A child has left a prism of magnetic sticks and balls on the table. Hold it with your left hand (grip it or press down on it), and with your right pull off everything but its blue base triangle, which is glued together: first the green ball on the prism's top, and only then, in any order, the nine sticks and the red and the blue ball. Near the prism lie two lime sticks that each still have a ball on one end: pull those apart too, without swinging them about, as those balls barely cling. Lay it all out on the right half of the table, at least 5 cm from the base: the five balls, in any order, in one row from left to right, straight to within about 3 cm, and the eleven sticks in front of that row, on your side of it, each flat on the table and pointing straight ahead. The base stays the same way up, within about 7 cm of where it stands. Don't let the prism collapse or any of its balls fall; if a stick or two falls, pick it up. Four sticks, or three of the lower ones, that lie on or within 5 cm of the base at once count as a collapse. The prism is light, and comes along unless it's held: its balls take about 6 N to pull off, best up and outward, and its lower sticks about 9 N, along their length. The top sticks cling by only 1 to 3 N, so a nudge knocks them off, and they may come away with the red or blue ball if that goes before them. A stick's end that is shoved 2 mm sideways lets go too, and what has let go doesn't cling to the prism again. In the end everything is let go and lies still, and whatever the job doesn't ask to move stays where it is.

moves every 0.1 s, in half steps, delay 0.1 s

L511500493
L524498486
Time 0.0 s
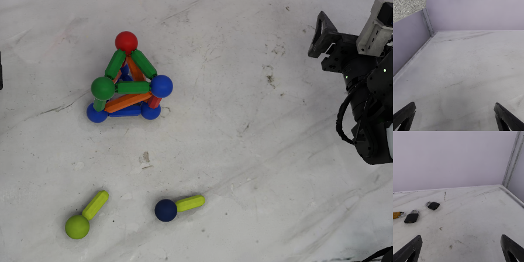C563 R613656377500517598600501500095 L453666342464535586593512534096

L539496476495504510490
L548488469494504517490
L550480465491506527485
L549484461488506535490
L547490457484504538485
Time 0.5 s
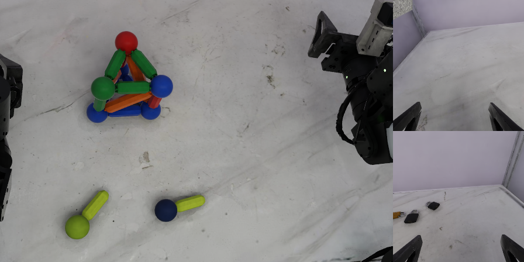C563 R613656377500517598600501500095 L464665337467536587594519527080

L545496455482504540490
L543496452479504542485
L540496450479502544490
L538498450477502544485
L536500450477502546490
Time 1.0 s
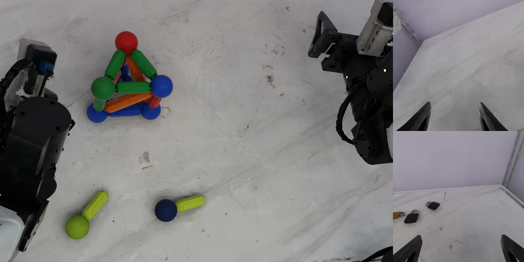C563 R613656377500517598600501500095 L478663330469537588590541515057

R489490495 L535498452479500546485
R479482490 L539488458481500544490
R458476475496502504500 L538482464485500543485
R437468465495504508500 L534480465486498541490
R445474466495506508500 L517484470490496533495
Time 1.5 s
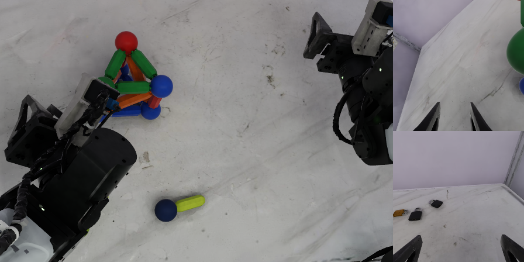C563 R608655375499519598600501501095 L491664322468540586577563499034

R454490465483512512495 L521488470488496535491
R460502463472518517495 L528492469486498537491
R450496460467520523494 L545492471486502541485
R444490460467520527500 L547490473485502543490
R448500456461524526495 L545494479487502545488
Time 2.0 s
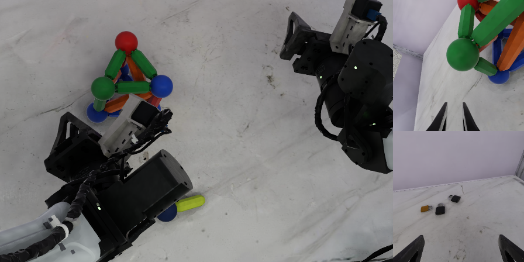C563 R593651369498528596600509500089 L502662317466542584564576488016

R453512453457524524500 L542494486487502547493
R451514448455524523495 L545494497489502545491
R452512444455524523500 L548494505489502543500
R450508442455526523494 L553494514494502536500
R448508440455526523500 L552496518497502530500
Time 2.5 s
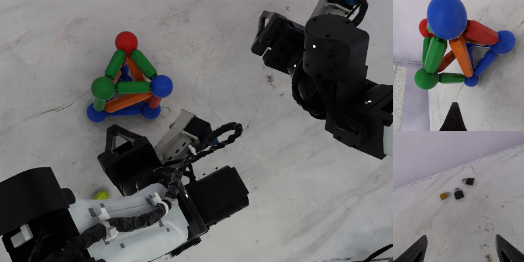C563 R578648362498549587596525489081 L517664317462543582546585476000

R471516451464522514500 L533494512499502524500
R473528449460522512500 L531496513502500518500
R468530446459522512500 L532498518504500515500
R467518456464518512500 L528498517505498513500
R455512451464516516492 L518502516507498513500
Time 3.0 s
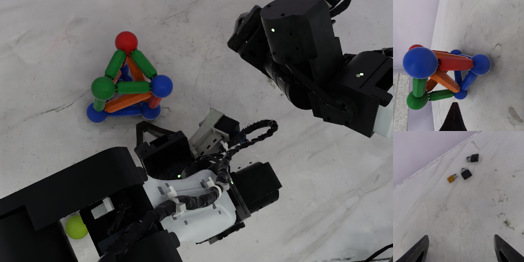C563 R566647355498565576590534474078 L527667321460544581540587472000

R454514445460516516492 L506504517507500511500
R459516451464514512500 L498502514507500511500
R454514445462514514500 L497498512507500511500
R452516440458514516500 L493494507505500513500
R459514449462512512500 L489494505504498515500
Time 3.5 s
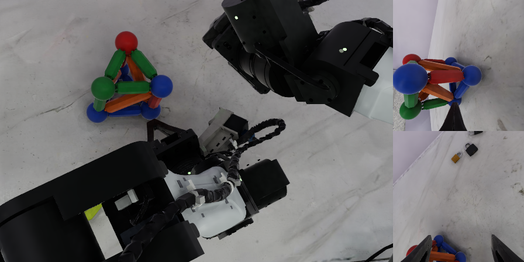C563 R554645348493577564583540461071 L530669323461543581540587473000

R454512445462512514492 L487492505504498515500
R452514440458514516492 L487492505505498513500
R457512447462512512500 L487490505505498513500
R452510444460512514500 L490490503505498511500
R450512438458514514500 L492492501503498508500
